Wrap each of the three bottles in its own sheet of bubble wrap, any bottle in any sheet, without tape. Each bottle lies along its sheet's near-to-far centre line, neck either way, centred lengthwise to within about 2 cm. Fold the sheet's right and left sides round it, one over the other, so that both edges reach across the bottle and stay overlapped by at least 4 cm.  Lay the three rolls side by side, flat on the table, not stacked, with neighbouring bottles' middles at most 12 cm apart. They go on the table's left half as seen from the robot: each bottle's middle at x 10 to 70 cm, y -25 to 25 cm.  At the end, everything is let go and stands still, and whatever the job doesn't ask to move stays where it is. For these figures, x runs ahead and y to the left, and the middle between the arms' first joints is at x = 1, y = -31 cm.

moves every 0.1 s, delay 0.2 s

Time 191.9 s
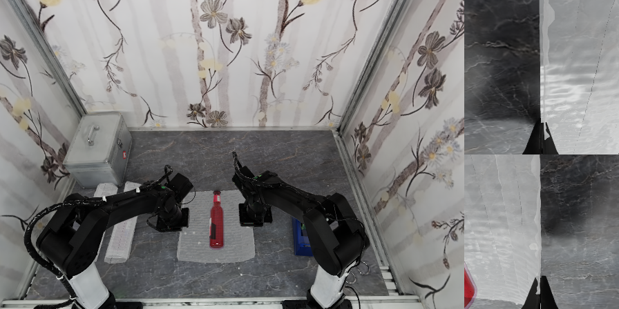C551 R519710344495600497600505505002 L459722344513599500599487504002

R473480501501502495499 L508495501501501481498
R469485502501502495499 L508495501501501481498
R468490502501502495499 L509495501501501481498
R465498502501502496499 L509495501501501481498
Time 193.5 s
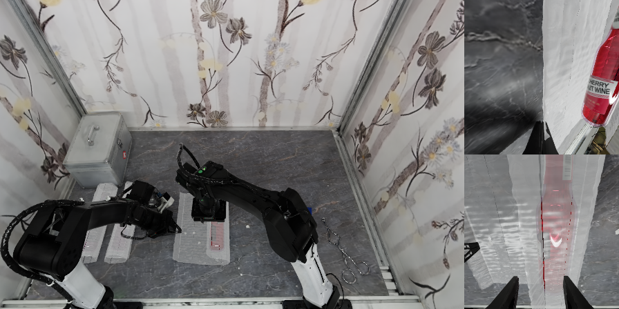C551 R484702344498600498600502501046 L459721343569573501573431503002

R480518494500496497500 L505498507501498497498
R495525494500497496500 L504499507501498498498
R500531498500498497500 L502500506
R502538499501498497500 L501500506
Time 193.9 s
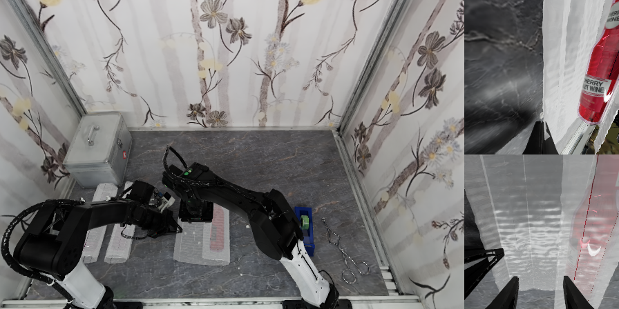C551 R475704344497600498600503502046 L461720343571570500570429503002

R502542499501497497500 L500500505
R503533501501497498500 L499500505
R505525503502497499500 L498500504
R506517503502497499500 L498500503
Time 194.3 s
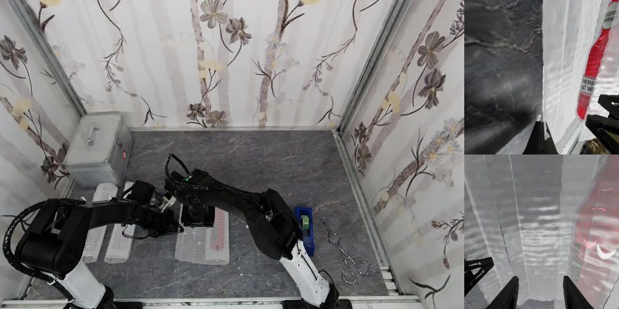C551 R477711342499600497600501501046 L461720343572569501569428503002

R506511502502496499500 L498501502
R501500502502496499500 L498501502
R498492502502496499500 L498501502
R497484501502496499500
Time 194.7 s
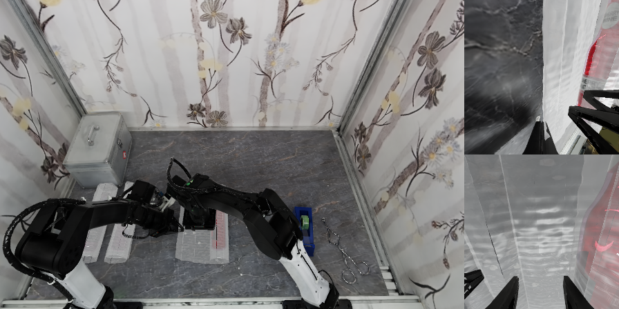C551 R477716342499600497600501501046 L462720344572569501569428504002

R496481501502496499500
R498483500501496498500
R501487499501496497500
R502490498501496497500
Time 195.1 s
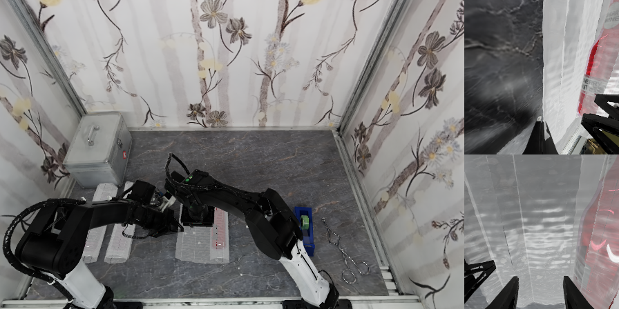C551 R476711344498600498600502501046 L461720344571570501570429504002

R503494498501497497500
R502494498501497497500
R500492500501497498500
R499492500502496498500
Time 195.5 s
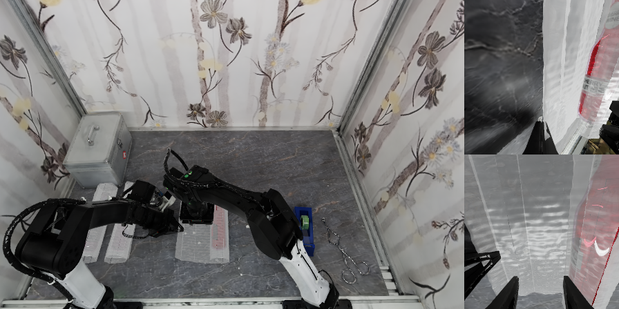C551 R476707343499600498600501501046 L461720344571570501570429504002

R500496500502496498500
R501501499501496498500
R501503499501496498500
R500503500502496498500
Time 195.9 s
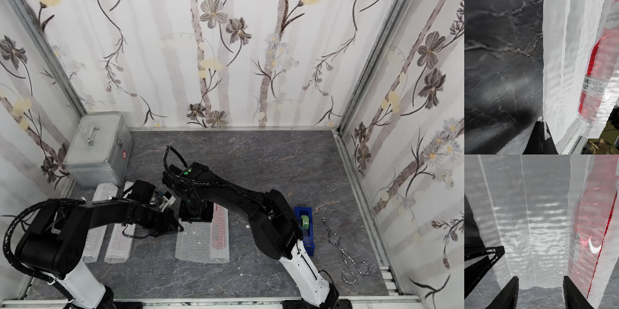C551 R476704344498600498600502500046 L461720344571570501570429504002

R499503500502496498500
R500503500502496498500
R499503500501497498500
R499503499501497499500
R499503499
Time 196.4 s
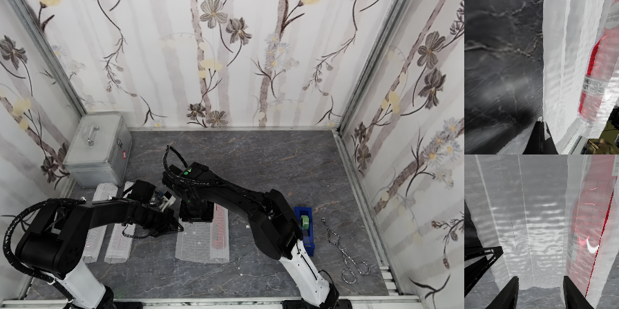C551 R476704344499600498600501501046 L461720344571570501570429504002

R499503499
R500503499
R500503500
R500503500
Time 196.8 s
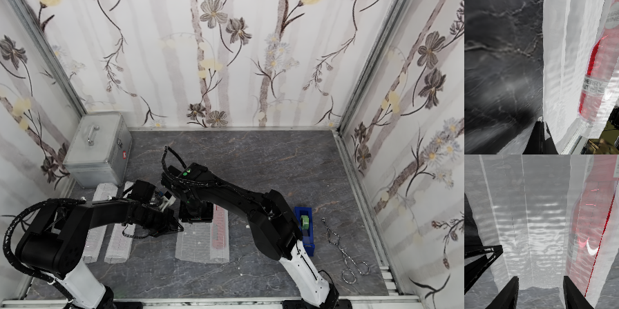C551 R476704343500600499600500503046 L461720344571570501570429504002

R501503499
R501503499
R501502499
R501502499
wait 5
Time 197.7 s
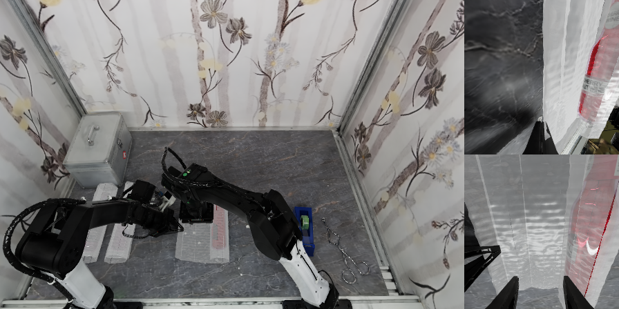C551 R476704343501600499600500503046 L461720344571570501570429504002

R510490500
R522480501
R531469501
R538460503502500502514 L504493500500500505498
R543456505503500504514 L507487500500500510498
R546461503503500503508 L508481501500500515498
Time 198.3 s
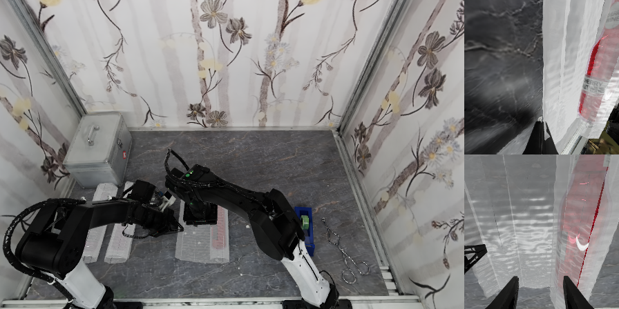C551 R481704342503600497600497504049 L461720344571570501570429504002

R534472502 L505483499500499512498
R533478502502499502510 L503483498500498514498
R537481502504498502510 L503484497500498516498
R545480502505499502506 L506479498500498518498
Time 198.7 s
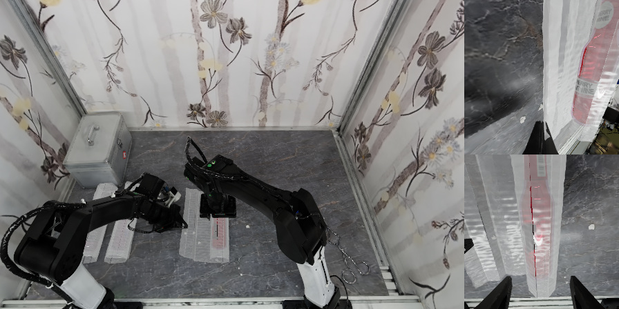C551 R493696344502600498600498502062 L465716345564577500577436503002

R535478505506499503500 L503482498500498514498
R533476508510499504505 L503483497500497515498
R535478507513498503505 L504483496501497517498
R542479506515498503500 L509479497501497519498
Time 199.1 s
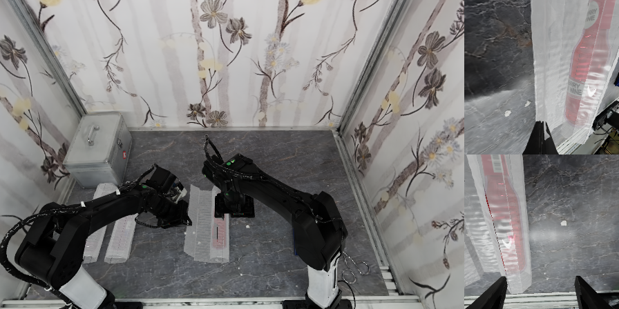C551 R506693343503600498600497502071 L469711345554584499584446502002

R533479508513499503500 L505484498501497516498
R532478512516499503505 L504490499500498517498
R533480512518499503505 L503497498500498519498
R542481509519499502500 L508496499500498521498
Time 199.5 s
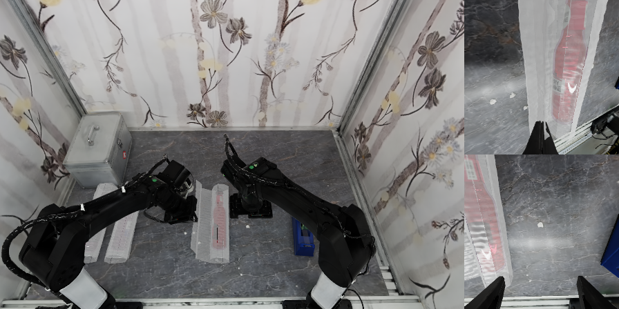C551 R517690343502600507600498503076 L475703345543590500590457502002

R533479510517500502500 L504496498500498517498
R532477512518499502505 L504498498500497518498
R533479513519498502505 L504500497500497519498
R541481510520499501500 L510500498500497521498
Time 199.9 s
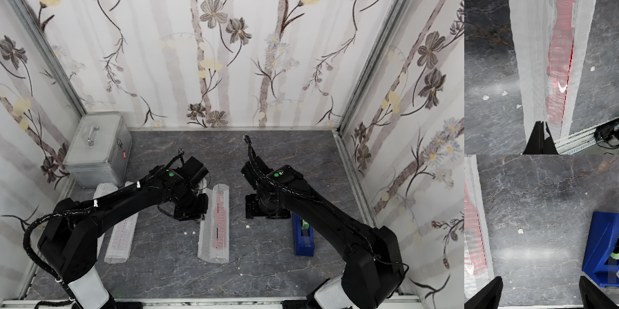C551 R529687343501598520600499502080 L480701345531595500595469502002

R533480510518499501500 L505501498500497517498
R531478512519498501506 L504503498500497516498
R533479513519498501506 L504505498500497516498
R541479511521498501500 L510506499500498517498
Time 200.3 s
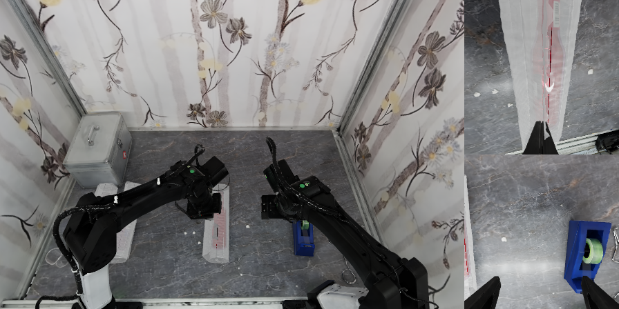C551 R540685344500594533600499502085 L488701345519598500598481501002

R530479510518498502500 L506507498500497515498
R527477511519496502505 L503508498500497513498
R527478512519495502505 L500509497500497511498
R535478511521496502500 L504509498500497510498
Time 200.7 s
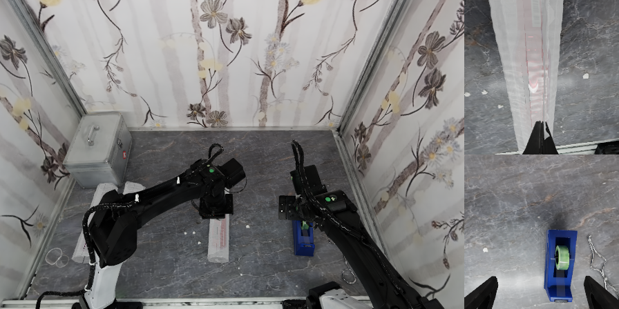C551 R553682345502589546600498499091 L495702346509600500600491501002

R525478510519495502500 L502509498500497509498
R508479511515493502500 L497507498500497508522
R495483511511492502500 L493505498500498507522
R493486509508494502500 L495503498500498506539
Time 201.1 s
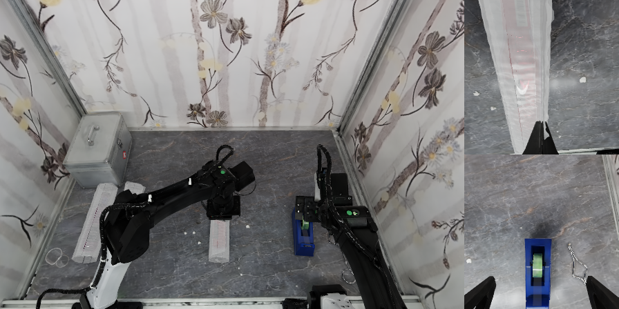C551 R565680346504582557600498496094 L499704346505600499600495502004

R495487507507496502500 L500503499500498506523
R496488507507497502500 L514506499500499506512
R497488507507498502500 L525509497500499506500
R497488506506498501500 L523510496500499506500
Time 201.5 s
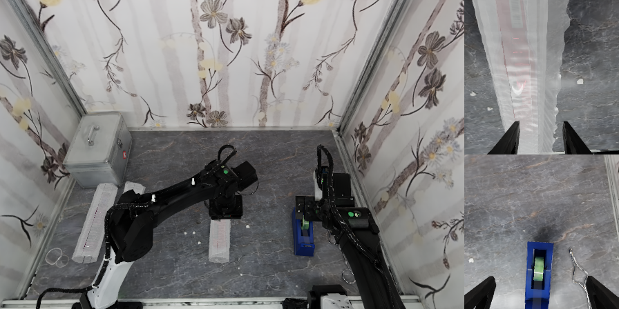C551 R564679347501581559600498501094 L501704346504600499600496503045

R499491504505499501500 L510519494500499507500
R500494502503500501500 L499526495499498507500
R501496501 L494531497499498507500
L492536500500498506500
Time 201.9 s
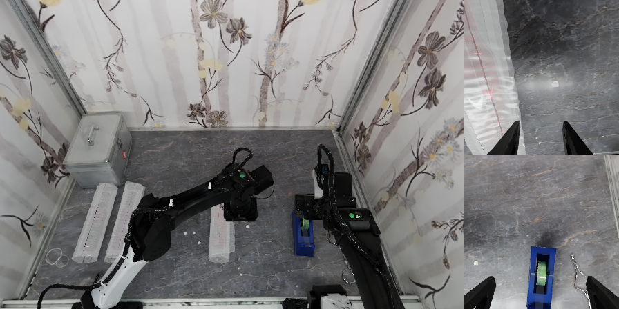C551 R563677348498578562600500503094 L511707346505600500600495501045

L491530499500498506500
L492521500501498505500
L495497501502498504500
L496479501501499505500
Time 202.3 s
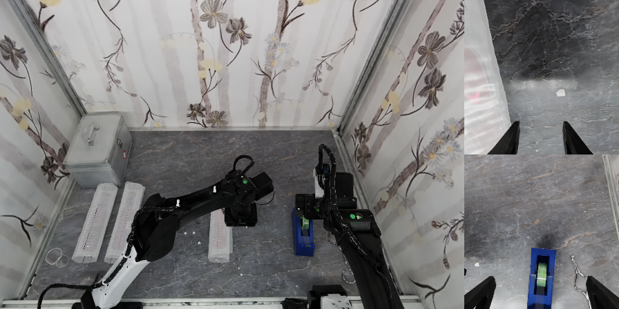C551 R564676348498577563600500503094 L511715345503600498600497502045

L492465500503499505500
L487457499505499506500
L480473495503498508500
L469477494500499508517
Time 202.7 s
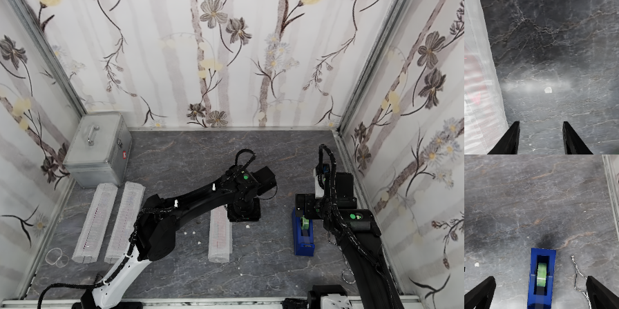C551 R564676348498577563600500503094 L514708347506600501600494502045

L464477495499499506517
L462476496498499504509
L463477498500500503522
L467483499500500502522
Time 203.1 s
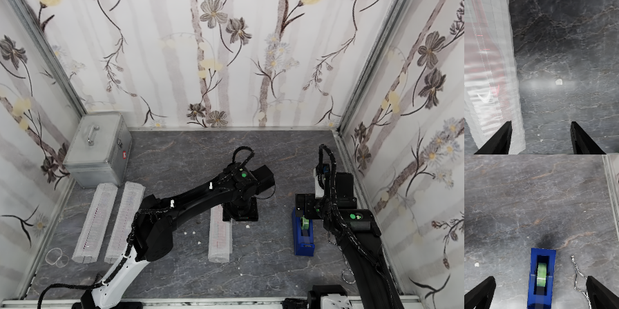C551 R564676348498577563600500503094 L509705345501600500600499503061

L472489497500501502512
L479492498
L482492499
L484491499
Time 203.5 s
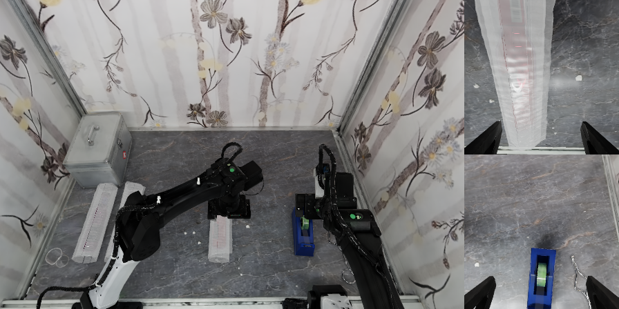C551 R564676348498577563600500503094 L501702345499600498600501504083

L485490499502501500511
L485490499502500500511
L484490499502500500506
L486491499
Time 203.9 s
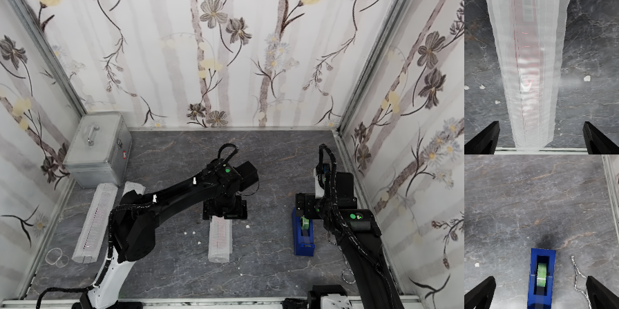C551 R564676348498577563600500503094 L498703345499600498600501503090

L488490500
L491490500
L491490499
L491490498
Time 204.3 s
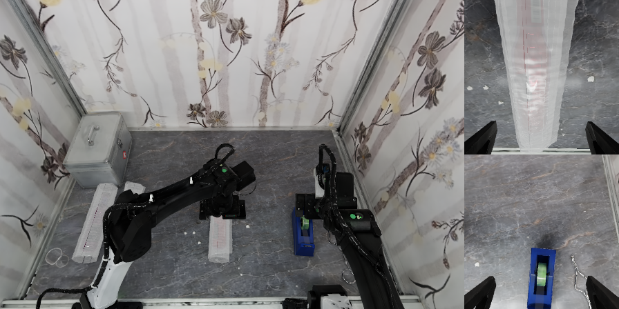C551 R564676348498578563600500503094 L496703345500600498600500504093

L491490498
L492491499
L493494499
L494499499
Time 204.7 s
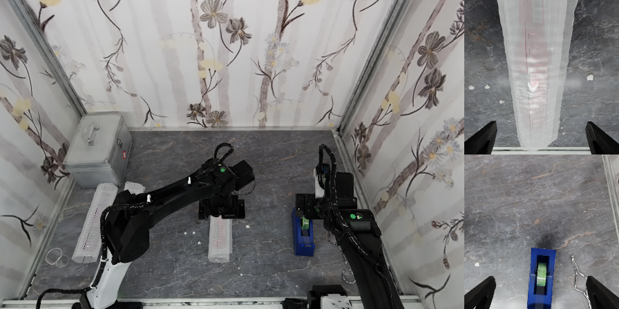C551 R564676348498578563600500503094 L496701345501600499600499503093

L495502499
L497503500
L498502500
hold
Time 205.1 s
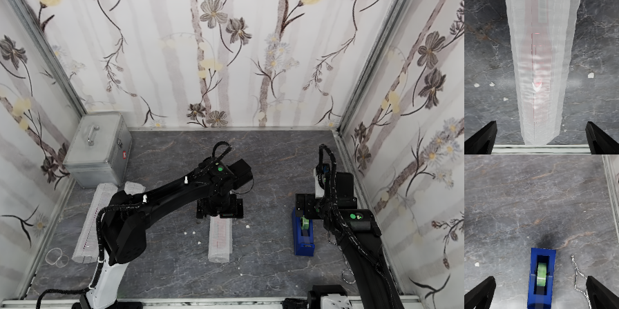C551 R564676348498578563600500503094 L494700345500600499600500503093

hold
hold
hold
L499509503500500500484
L498518506500500500484
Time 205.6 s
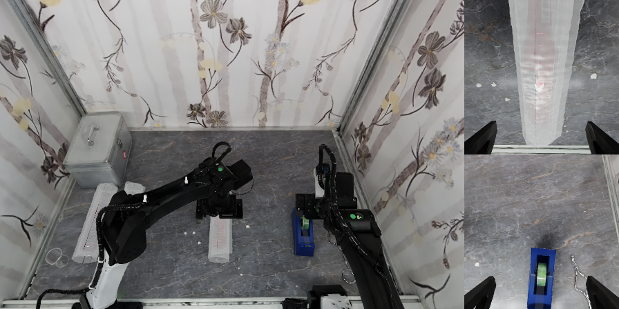C551 R564676348498578563600500503094 L494700345499600499600501503093

L498527507500500500491
L501532509
L505535508
L507538507502501498500
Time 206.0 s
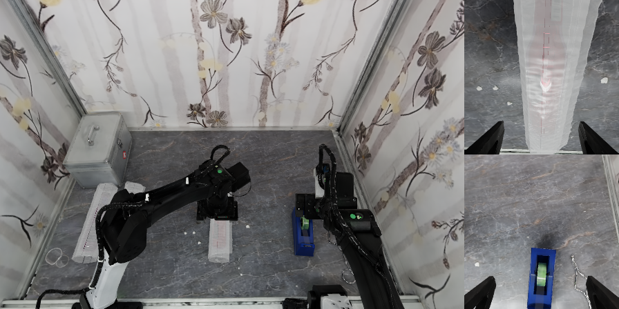C551 R564676348498578563600500503094 L492705345497600498600503504078

L508541506
L507544506
L507537505
L505529504
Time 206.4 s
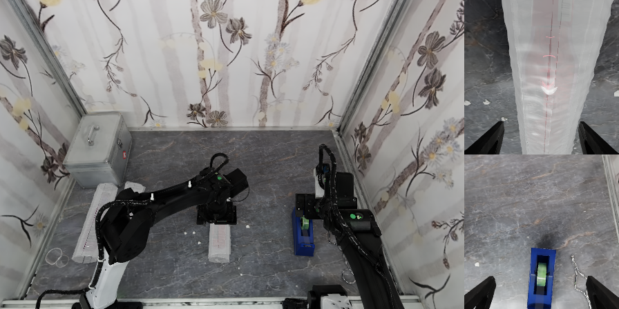C551 R564676348498578563600500503094 L491713346499600499600501503078

L505520504500500499490
L505514503500500499490
L504514502500500500484
L502514501499500501489
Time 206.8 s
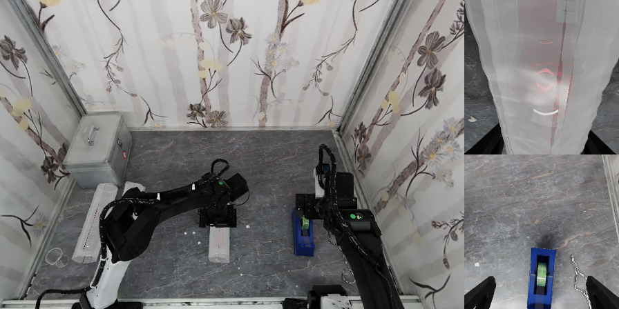C551 R564676348498578563600500503094 L492719346500600500600500503071

L501514500499500501477
L502516500499500501480
L501516500498500502481
L501516500498500502483
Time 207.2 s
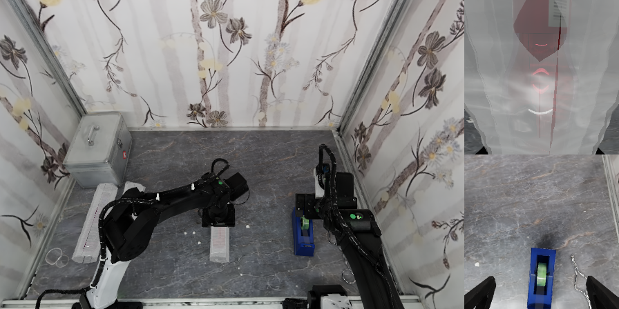C551 R564676348498578563600500503094 L493718347501600501600499503059

L501505500498500502483
L501495500498500502483
L500479500
L499467499498499503485
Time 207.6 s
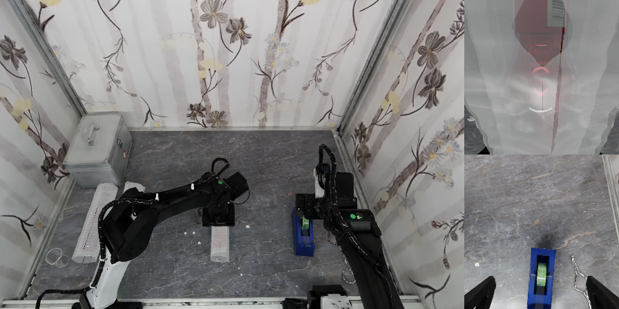C551 R564676348498578563600500503094 L493717347501600501600499503056

L501469500499499501486
L504476503501499499486
L504487502
L503490502
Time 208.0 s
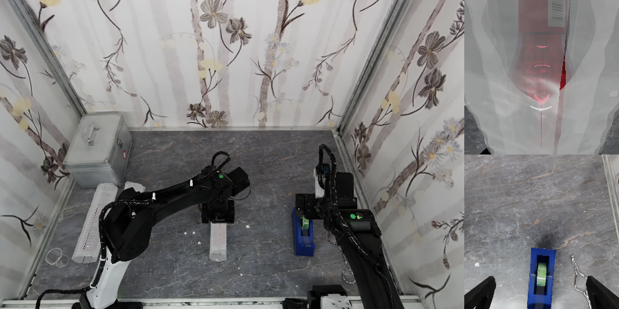C551 R564676348498578563600500503094 L492711346498600499600502503054

L505490503
L507490505502500497490
L507490505502500497490
L506491504502500497490
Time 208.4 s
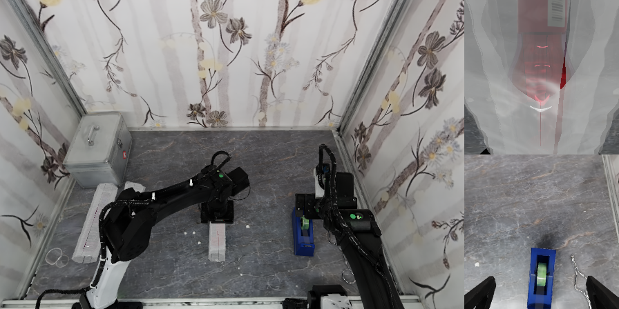C551 R564676348498578563600500503094 L491711345497600497600503503054

L504495502
hold
hold
L486499500
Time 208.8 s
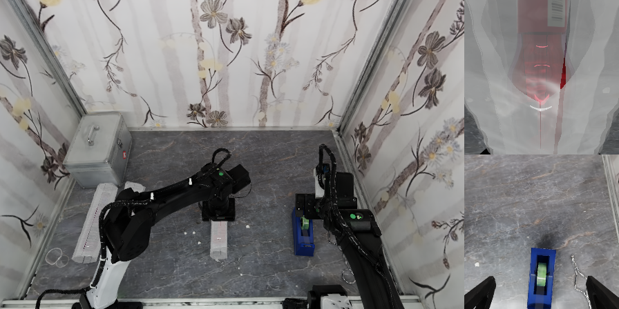C551 R564676348498578563600500503094 L493709347499600499600502503054

L471500501
L460501500
L454498501
L458496503502502498490
L462497503503503497490
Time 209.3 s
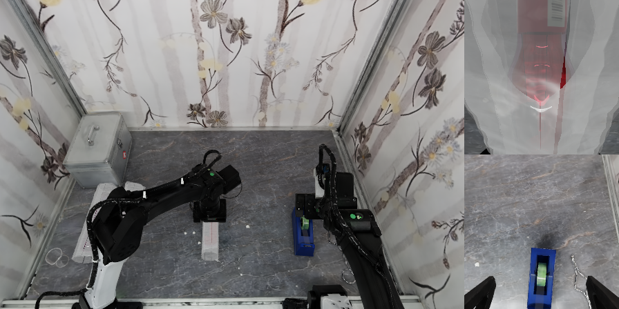C551 R564676348498578563600500503094 L484710346497600497600503505054

L462499503502504498490
L459501502502504498490
L460502502502504499490
L458503501502504499490
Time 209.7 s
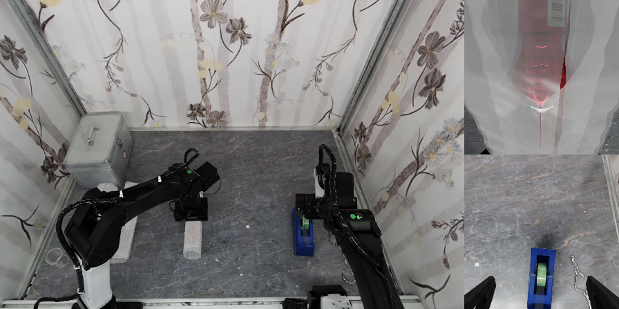C551 R564676348498578563600500503094 L470709347498600498600502506054

L459503501502504499490
L460503501502504499490
L459504501502504499490
L458505501502505499490
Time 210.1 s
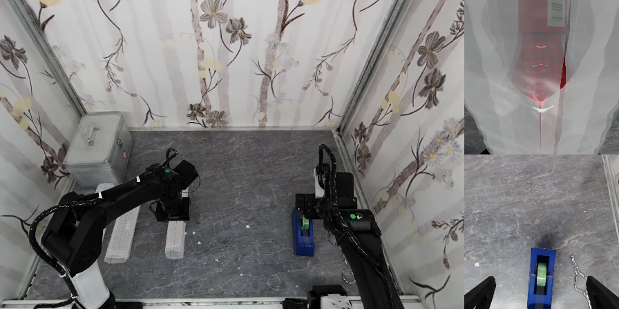C551 R564676348498578563600500503094 L456710347499600498600501506054

L462505501501505499490
L465511501501505500490
L469517501501505500490
L479527499501505500490
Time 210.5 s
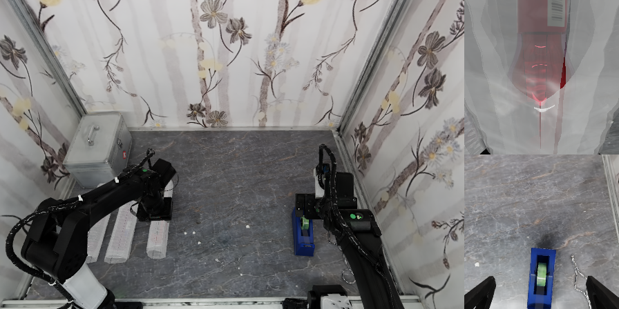C551 R564676348498578563600500503094 L442710347500600498600501507054

L487533499501505500490
L496528501502504499490
L500523503502503499490
L501519498499502499514
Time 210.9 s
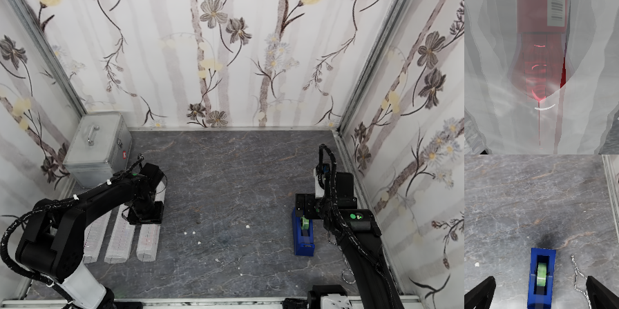C551 R564676348498578563600500503094 L435716347499600499600501505054

L501519497
L505518497498502499520
L508516494497502500509
L510509491496502500521
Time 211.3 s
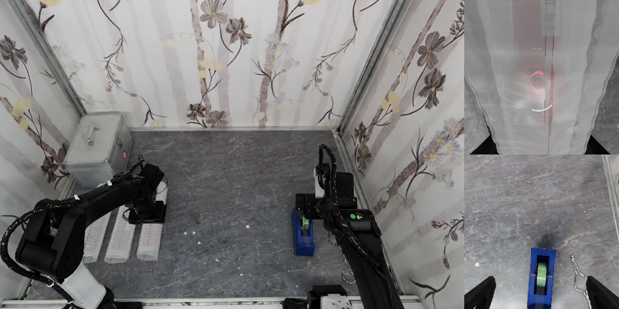C551 R564676348498578563600500503094 L435717349500600503600500504068

L511501491495501500517
L510486492495500500511
L508472492495499500500
L518475489495499501500
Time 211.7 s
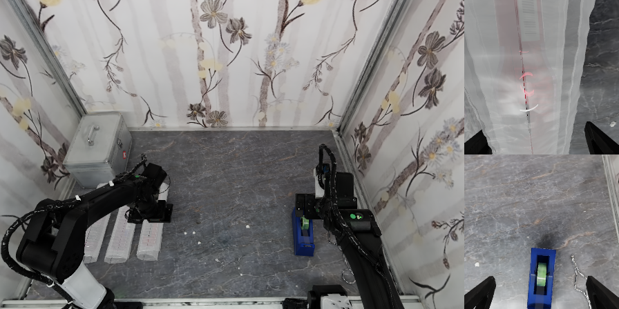C551 R564676348498578563600500503094 L438715350500600504600500502091

L528482486494500501500
L534494484493500501500
L530502485492498502500
L522508488491497502500
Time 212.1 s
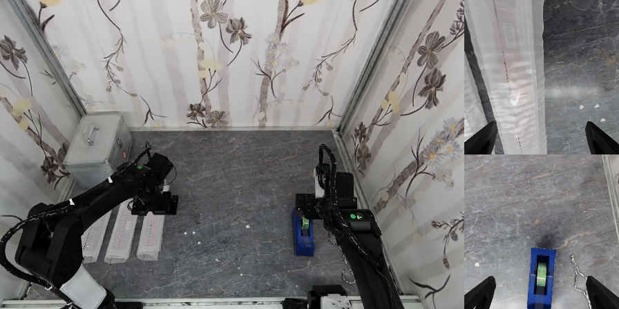C551 R564676348498578563600500503094 L445704351502600507600498500093

L515499489491497503491
L511487489491497503491
L507490490492498503494
L502502489492498503500
